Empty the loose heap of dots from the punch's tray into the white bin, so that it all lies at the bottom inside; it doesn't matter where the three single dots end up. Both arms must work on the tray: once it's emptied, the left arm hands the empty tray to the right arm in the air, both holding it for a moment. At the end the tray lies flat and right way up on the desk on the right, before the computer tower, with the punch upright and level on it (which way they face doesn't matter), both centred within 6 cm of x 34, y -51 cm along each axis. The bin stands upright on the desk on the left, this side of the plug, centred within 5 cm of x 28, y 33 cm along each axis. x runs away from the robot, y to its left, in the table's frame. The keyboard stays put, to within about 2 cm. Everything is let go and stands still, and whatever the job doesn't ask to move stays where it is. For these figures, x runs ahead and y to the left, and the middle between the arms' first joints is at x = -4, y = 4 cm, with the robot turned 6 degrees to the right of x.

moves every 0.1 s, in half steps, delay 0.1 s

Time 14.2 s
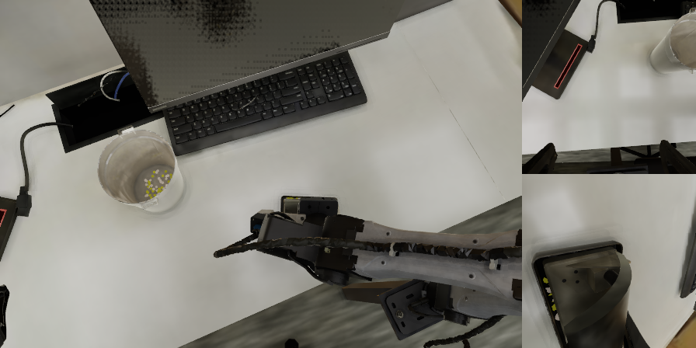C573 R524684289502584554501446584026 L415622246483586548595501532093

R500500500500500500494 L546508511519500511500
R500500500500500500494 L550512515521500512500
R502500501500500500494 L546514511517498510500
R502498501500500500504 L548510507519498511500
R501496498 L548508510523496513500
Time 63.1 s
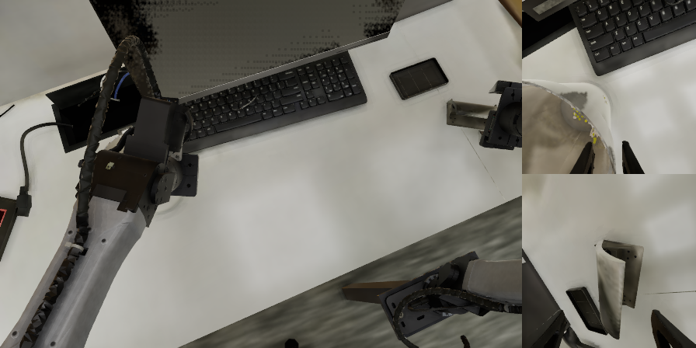C573 R612678336507586551487552415075 L461662301494593536600508496024

R504530529502502496489 L502494501503500499489
R504534529499500497489 L499494502503500499490
R501532525499500497489 L499494502503500499492
R501530521497500496489 L500494500500500500494
R499524520499500497489 L501494498500500500495
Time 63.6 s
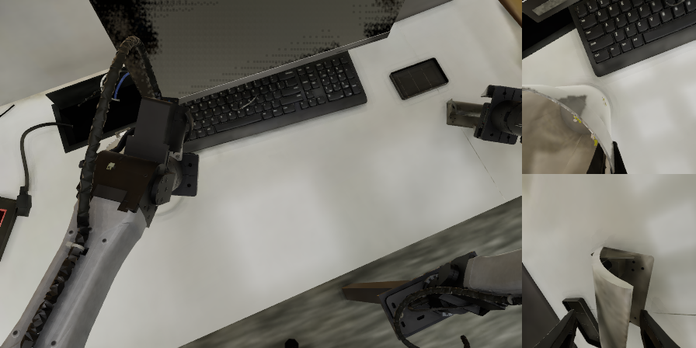C573 R613682340507585552486553416054 L461662301494593537600508496006

R499524520497500496489 L501494498500500500495
R500526518496500498492 L501496498500500500495
R498524517 L501496498500500500495
R501520516 L501496498500500500504
R501512516 L499496497
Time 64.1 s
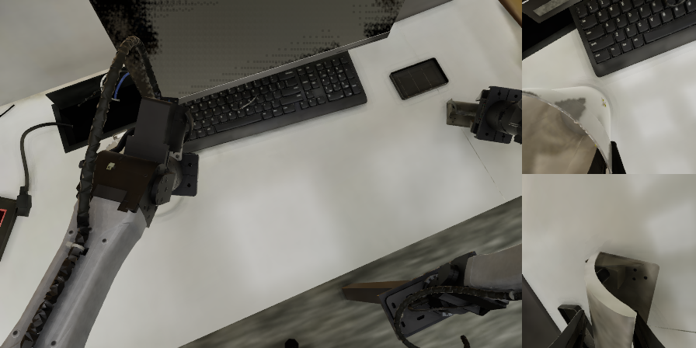C573 R613686341507585552486552416042 L461662301494593537600508496006

R501508516 L498496499
R500508513 L499496497
R500508513 L501496498
R500508513 L501496498
R498508513 L499496497
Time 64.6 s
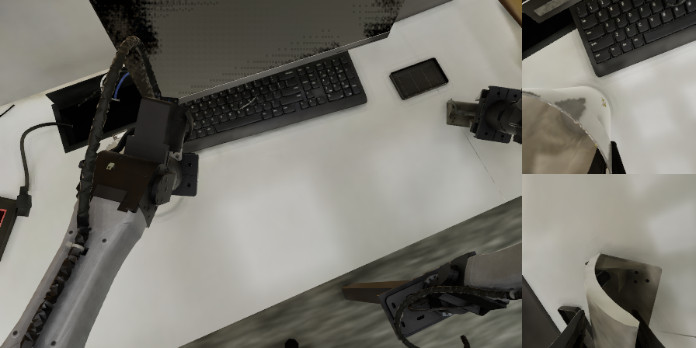C573 R613686342507585552486553416042 L461662301494593537600508496006

R499506511
R500502504
L501496503
L501496503
L501496503
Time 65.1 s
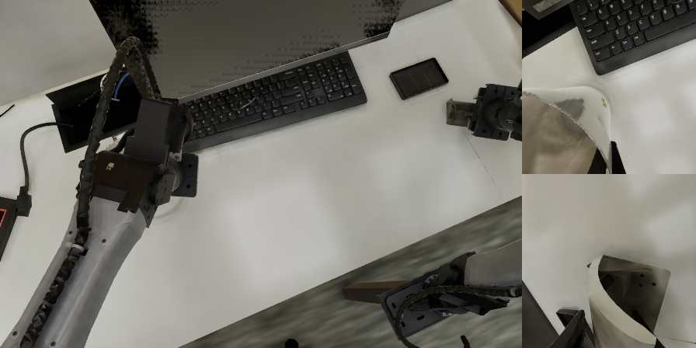C573 R613687343508585551487552416042 L460662301493593536600508496006

L501496503
L501496503
L501496503
L501496503
L501496503
L501496503
L501496503
L501496503
L501496503
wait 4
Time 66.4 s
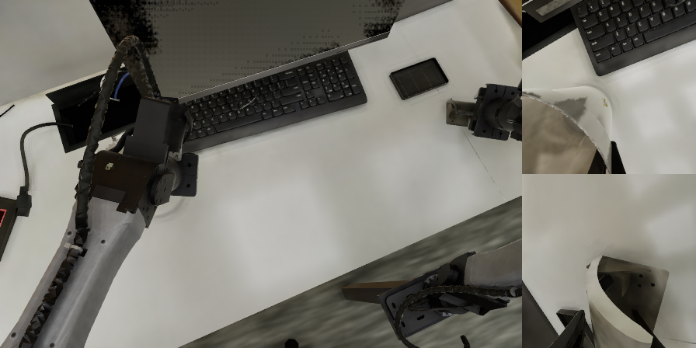C573 R613687343508585551487552416042 L461661301494593536600508496006

hold
R500500500500500500494 L498496499
R500500500500500500494 L497490496
R500500500500500500489 L491476491
R500500500500500500489 L487462485
R500500500500500500489 L483452481
R500500500500500500489 L477448478499500497500
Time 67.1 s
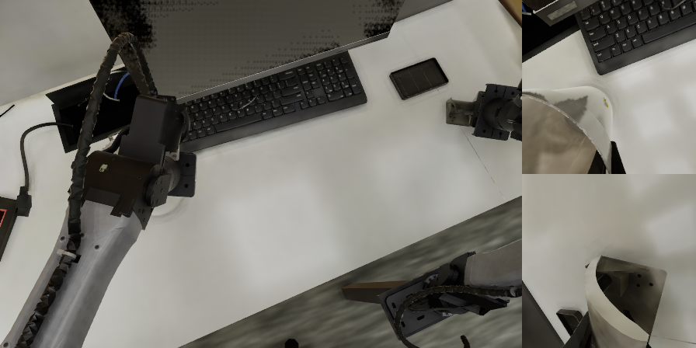C573 R613687343508585551487552416026 L460656300494592538600508497006

R500500500500500500489 L472458471496498489500
R500500500500500500494 L469470467493496481500
R498502499500500500494 L466484459491494469500
R498502499500500500494 L468494456489494459500
R498500499500500500504 L473504449486494451500
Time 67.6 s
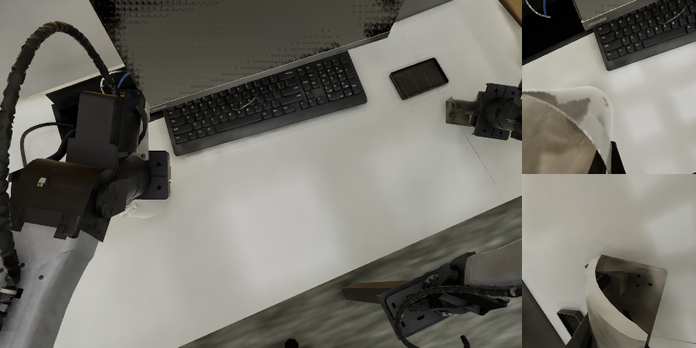C573 R613687343508585551487552416026 L453646295504592540600495502006

R498498499 L479508448486494447500
R498490499 L484508450487496443500
R498480499 L488504450488496441500
R497468501 L491500454490498442500
R495458502 L498500459490500446500
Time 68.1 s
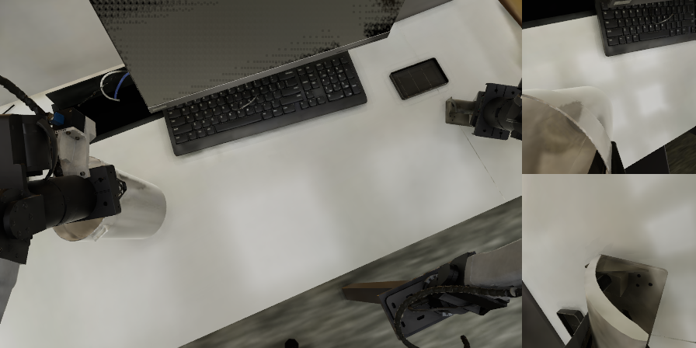C573 R613687343508586550487551415026 L444643287528588537593466512006

R496452505 L506504465493502454500
R497446510505500498500 L510506469493502459500
R499442515508500497500 L512506470493502463500
R500442518511502496500 L508504475494502466500
R499444515511502496500 L507502477495502469500
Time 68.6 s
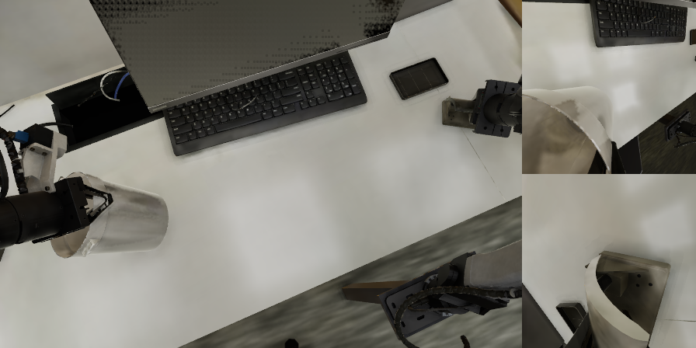C573 R611684343506588548487548413026 L441642283544582538584448516006

R500448513511502496500 L507504477494504471500
R502448514511502496500 L507506477493504472500
R503446517511502496500 L507506477493502472500
R503448517512502494500 L510508480493502477500
R504452515512500494500 L514510485493504481500
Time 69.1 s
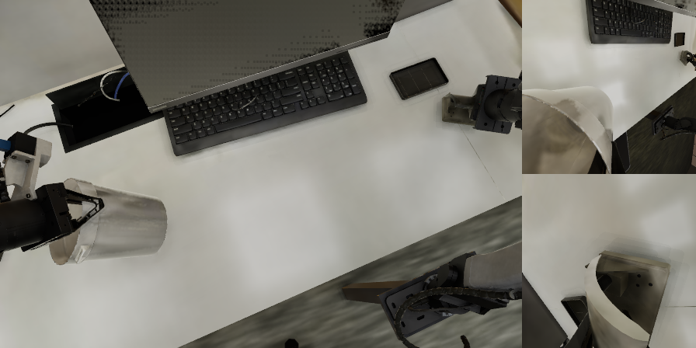C573 R610681343506588547486548413026 L439640280551577538578440518006

R506458512512500494500 L518510486496504485500
R508460511511502496500 L516510490495504487500
R507460512511502496500 L514512489495504487500
R507460512512502494500 L512510493497504488500
R509464513511500496500 L511512492496502489500
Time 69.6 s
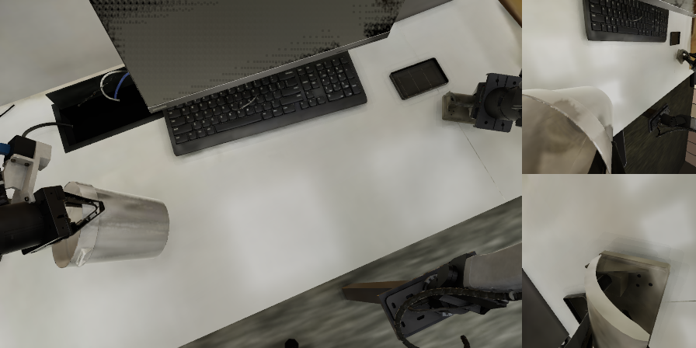C573 R610679344507587548486549414026 L441640280554575537576437517006

R506474510508500497500 L507510495496502494500
R504490506 L503506499
hold
R503504499
L497504501
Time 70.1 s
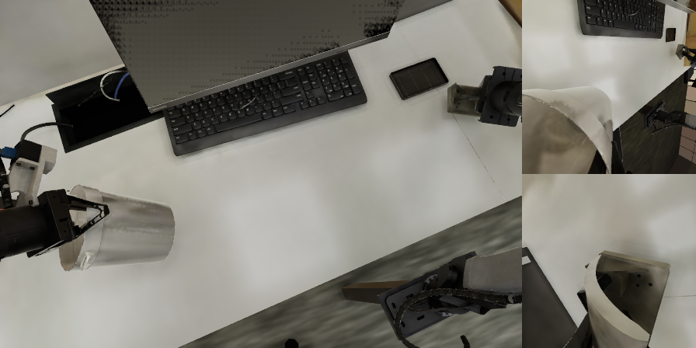C573 R610676345508585551487552416026 L442641279557574536574435517006

L497504501
L497504501
L499504502
L499504502
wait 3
R498504499
R498504499
R498504499
R499504497
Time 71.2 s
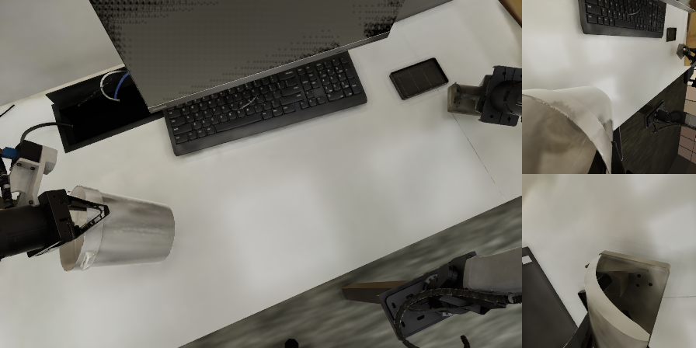C573 R610675345508585552487553416025 L441642279557574535574435517006

R499504497
R499504497
R499504497
R496502500498498499500 L495500497500498504500
R494500504498496499500 L492502494500498509500
R487494509498488499500 L481506484499496521500
R480490515497482501500 L473506474498494532500
R466484526499472502500 L466508464497492543500
R455480534499466502500 L461506457498490550500
R441484540497462501500 L457506455499490553500
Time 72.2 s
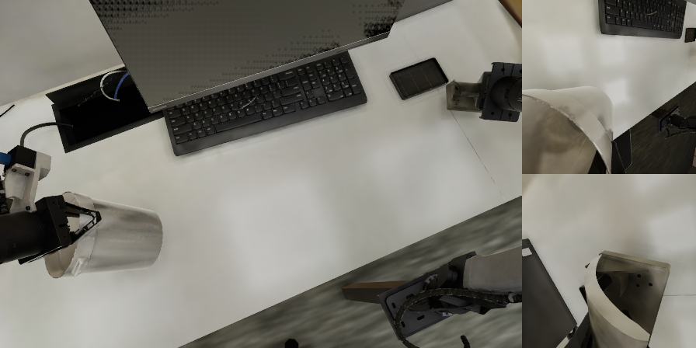C573 R608673348504585553496553415025 L436643275543583535583449521006

R434490541497460501500 L455510456498488555500
R427498545497460501500 L451512459497488556500
R425502546495460502500 L447512462497486556500
R447504532495472502500 L458506476500488542500
R452502530497474501500 L458504477502488541500
